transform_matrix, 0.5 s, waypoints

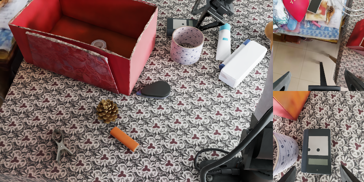R 408 -281 40, 2 59 -81, 99 -15 -9, 71. L 270 356 302, 48 1 -88, 1 -100 -1, 92. Camera -170 -71 555, 58 -5 -82, -9 -100 0
right matrix: 0.170 0.985 0.018 0.408 0.796 -0.148 0.587 -0.281 0.581 -0.085 -0.809 0.040; gripper: 0.071
left matrix: 0.880 0.010 0.475 0.270 0.003 -1.000 0.015 0.356 0.475 -0.011 -0.880 0.302; gripper: 0.092

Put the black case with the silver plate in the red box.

right matrix: 0.168 0.986 0.019 0.405 0.797 -0.147 0.586 -0.278 0.581 -0.084 -0.810 0.019
left matrix: 0.879 0.010 0.476 0.270 0.003 -1.000 0.015 0.356 0.476 -0.011 -0.879 0.302
